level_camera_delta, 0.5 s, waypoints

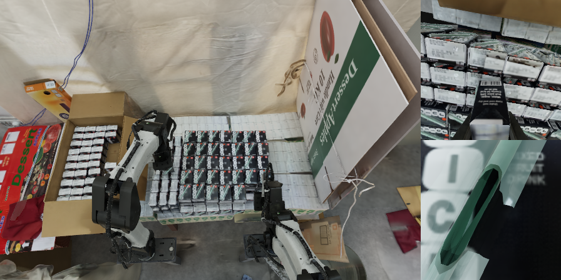R 218 969 283, -1 82 58, 100 0 2, 47. L -174 848 365, 0 100 -2, -20 2 98, 32. Camera 967, 0 87 49, 100 0 0

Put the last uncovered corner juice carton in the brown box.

R502499471481500499493 L452462518502503500494
